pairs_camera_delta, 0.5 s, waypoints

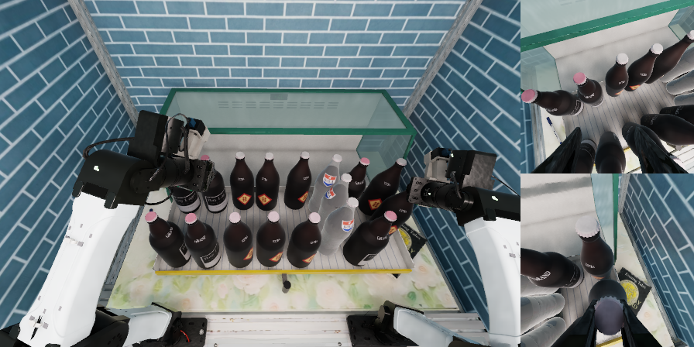R 438 45 623, 17 -5 98, 97 19 -16, 24. L -146 -8 548, 22 -3 97, 94 26 -21, 60. Camera 798, 1 -65 -76

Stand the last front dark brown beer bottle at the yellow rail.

R: position x=+1 y=-27 z=-31 rotation rx=+6.9 ry=+1.4 rz=-1.1 grip=-24 | L: position x=+0 y=+0 z=+0 rotation rx=+0.1 ry=-0.1 rz=+0.0 grip=-1
